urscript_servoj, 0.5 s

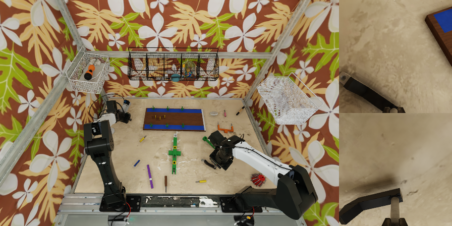R joints 29 76 49 -62 0 75, 180 -204 66, 0 0 -100, -73 -69 0, 8. L joints 13 121 82 -13 25 27, 528 349 52, 63 -28 -72, -40 -92 1, 8. Camera -109 64 874, 63 0 -78, 0 -100 1
servoj([0.4998, 1.3251, 0.8511, -1.0773, -0.0019, 1.3172]) # right
rq_move(232) # right
servoj([0.2193, 2.1083, 1.4372, -0.2279, 0.4291, 0.4704]) # left
rq_move(232) # left

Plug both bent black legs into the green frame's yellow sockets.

servoj([0.4881, 1.2755, 0.8972, -1.0809, -0.0888, 1.0479]) # right
rq_move(255) # right
servoj([0.1293, 1.8259, 1.1822, -0.2132, 0.4124, 0.1623]) # left
rq_move(255) # left
